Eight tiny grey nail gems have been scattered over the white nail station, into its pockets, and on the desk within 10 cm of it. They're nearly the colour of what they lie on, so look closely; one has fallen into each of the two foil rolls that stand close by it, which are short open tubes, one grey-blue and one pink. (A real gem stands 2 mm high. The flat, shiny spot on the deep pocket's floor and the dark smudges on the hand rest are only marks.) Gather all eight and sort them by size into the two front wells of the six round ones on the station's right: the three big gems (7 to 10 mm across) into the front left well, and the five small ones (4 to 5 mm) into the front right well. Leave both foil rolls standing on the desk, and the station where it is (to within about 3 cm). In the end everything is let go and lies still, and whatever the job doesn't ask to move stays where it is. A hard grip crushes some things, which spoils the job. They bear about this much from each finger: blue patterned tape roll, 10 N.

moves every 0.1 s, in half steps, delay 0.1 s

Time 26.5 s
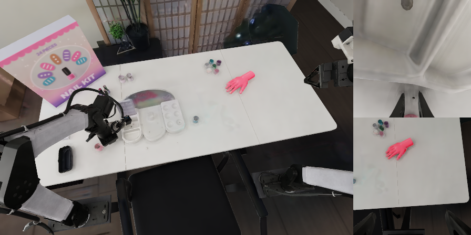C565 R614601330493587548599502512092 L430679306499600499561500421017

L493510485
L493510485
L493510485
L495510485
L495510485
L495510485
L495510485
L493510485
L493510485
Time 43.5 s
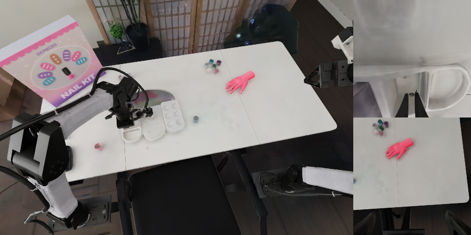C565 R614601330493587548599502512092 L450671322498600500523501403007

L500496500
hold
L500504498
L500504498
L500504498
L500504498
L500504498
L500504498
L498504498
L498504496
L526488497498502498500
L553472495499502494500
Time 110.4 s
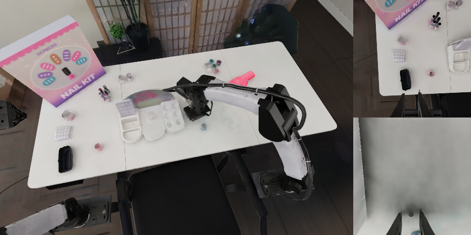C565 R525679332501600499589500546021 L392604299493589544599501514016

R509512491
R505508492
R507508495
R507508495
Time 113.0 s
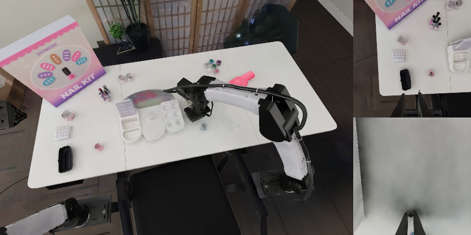C565 R526679332501600499588500548006 L392604299493589544599501514016

R495470506
R491464509
R482464514505500509500
R480466516507500509500
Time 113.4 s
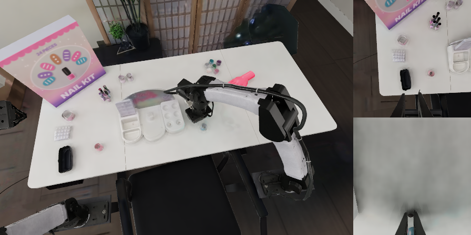C565 R528679330505600496588498548006 L392604299493589544599501514016

R478466518507500509500
R478466518507500509500
R476466518509500511500
R478468518509500511500
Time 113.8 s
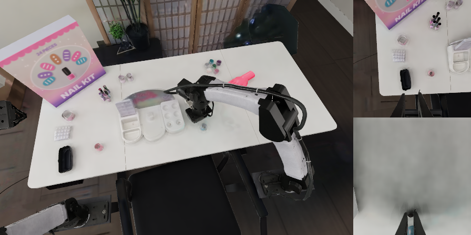C565 R527678330504600496588498548006 L392604299493589544599501514016

R482472514507500509500
R487474511505500507500
R489478509504500504500
R493486505
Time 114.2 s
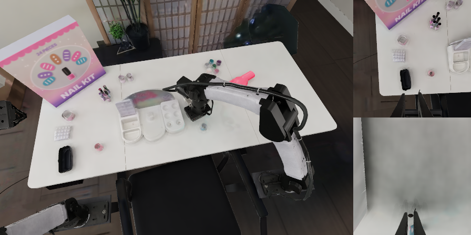C565 R526676332502600498588499548006 L392604299493589544599501514016

R498490502
R502496498
R502496498
R502496498
R502496498
R502496498
R500496500
R500496500
R500496500
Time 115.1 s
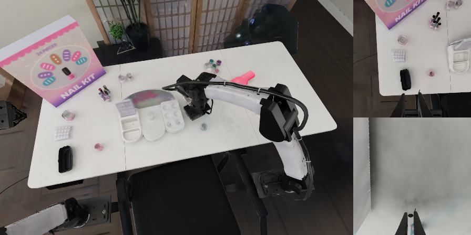C565 R525675332502600499588499548006 L392604299493589544599501514016

R500496500
hold
hold
hold
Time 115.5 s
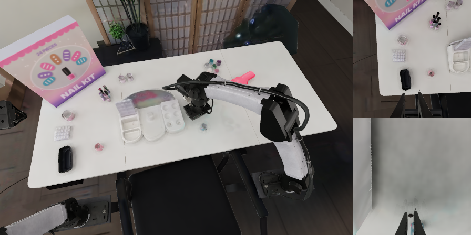C565 R525675332501600499588500548006 L392604299493589544599501514016

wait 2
R477478490504492502500
R454454481508484505500
R409428469515470510500
R373416459520458516500
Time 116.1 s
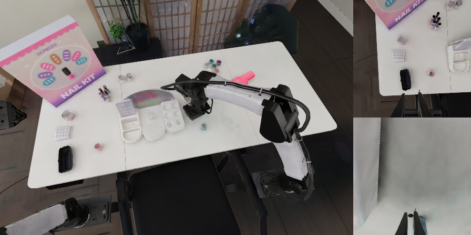C565 R522670330500600500586500550006 L392604299493589544599501514016

R370454455519456514500
R387508461515458508500
R424564472508470497500
R450586481507476491500
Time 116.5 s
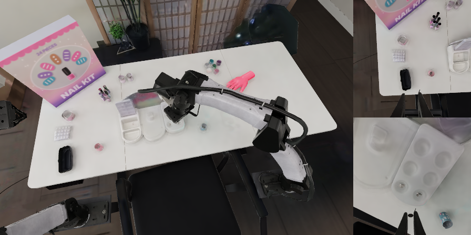C565 R500658321486599509571504570006 L392604299493589544599501514016

R470566495505486492500
R484544502505492494500
R489532507504496496500
R491530507504496496500
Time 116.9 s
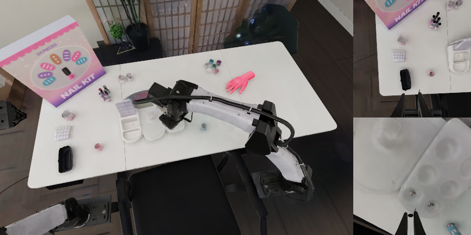C565 R497662320487599509568502573006 L392604299493589544599501514016

R493530505503496494500
R496532504503498494500
R496530502
R498524500
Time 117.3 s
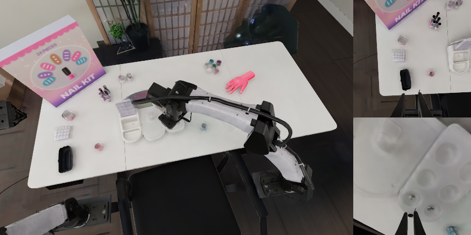C565 R496664321488599511568501574006 L392604299493589544599501514016

R500514498
R498506500
hold
hold
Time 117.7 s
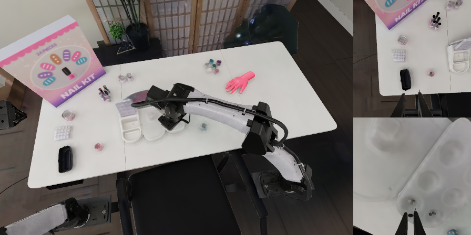C565 R496666321489599511567499574006 L392604299493589544599501514016

R495502506500500502490
R493506511
R495510510
R499510508
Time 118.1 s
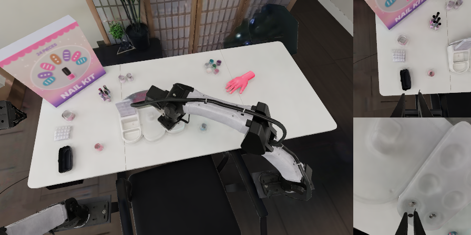C565 R495667321488599511567500574006 L392604299493589544599501514016

R504510504
R508512501
R512512499496500496514
R517510496497500494510
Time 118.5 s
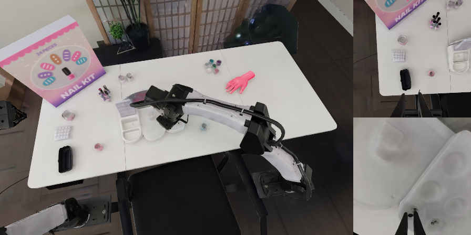C565 R494668322487598512567500575009 L392604299493589544599501514016

R514506497496500496506
R514506497
R514506497
R514506497
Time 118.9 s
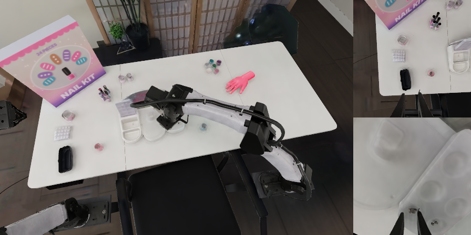C565 R494668322487598512566500575015 L392604299493589544599501514016

R514506497
R510492497
R506474499
R504440498
R498408500503500508500
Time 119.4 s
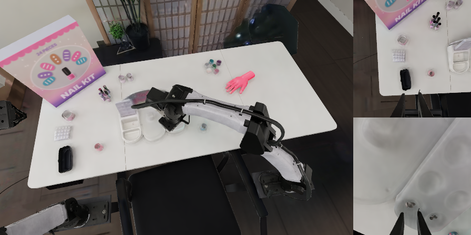C565 R498667320492599509566498575015 L392604299493589544599501514016

R511400493503500510500
R528402485505502511500
R536416480505502511500
R538424480505502513500
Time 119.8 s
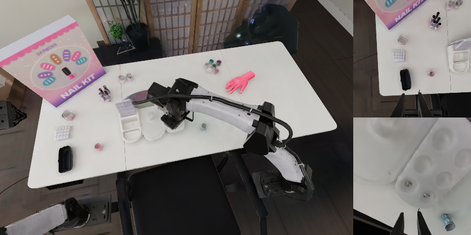C565 R502659318494599508566498575015 L392604299493589544599501514016

R519444492505502513500
R508464497503502508500
R498476500503502508500
R496476502503502508500
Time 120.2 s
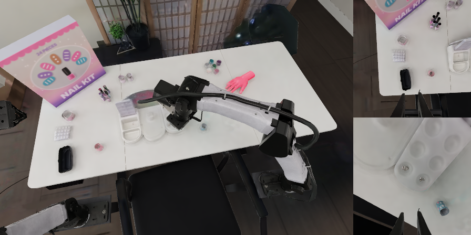C565 R506654316492599509566498575015 L392604299493589544599501514016

R496470502503502508500
R494468503503502508500
R494470503503502508500
R494474503503502508500
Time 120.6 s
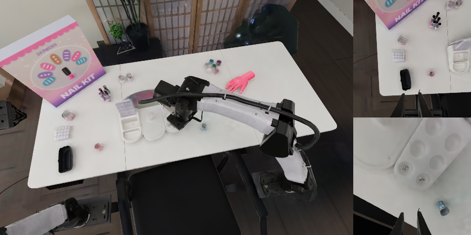C565 R506653316492599509566498575015 L392604299493589544599501514016

R494480501501500506500
R496488502
R496498502
hold
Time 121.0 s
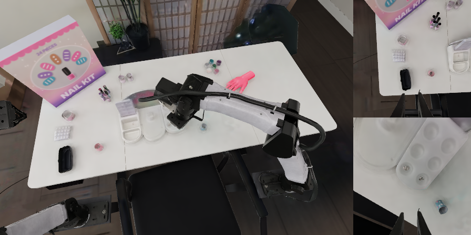C565 R506650316489599511566499575015 L392604299493589544599501514016

hold
hold
R500504500
R500506498
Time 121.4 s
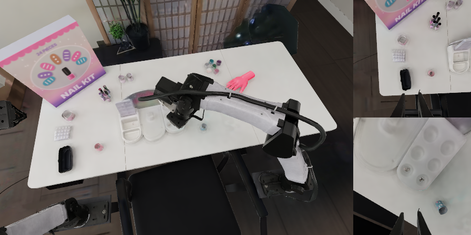C565 R505650316488599511566500575015 L392604299493589544599501514016

R500506498
R502508498
R502508498
R502508498
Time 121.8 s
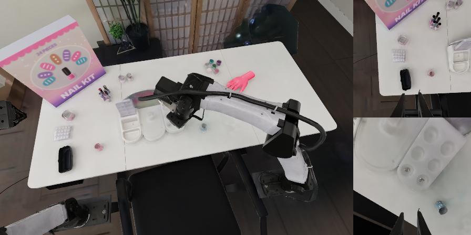C565 R505649316488599511566500575015 L392604299493589544599501514016

R502508498
R502508498
R502506500
R502506500
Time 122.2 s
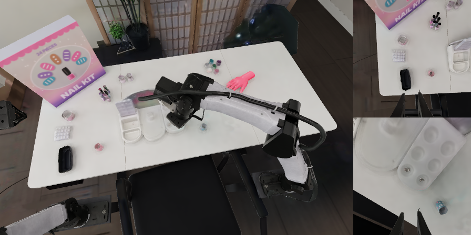C565 R505649316488599511566500575015 L392604299493589544599501514016

R502506500
R500506500
R500506498
R500506500
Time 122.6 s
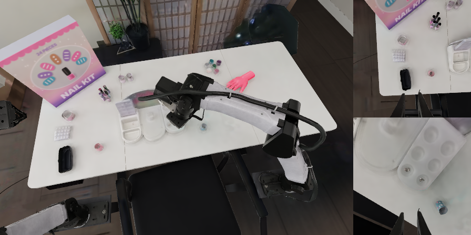C565 R505649316488599511566500575015 L392604299493589544599501514016

R500506500
R500506500
done
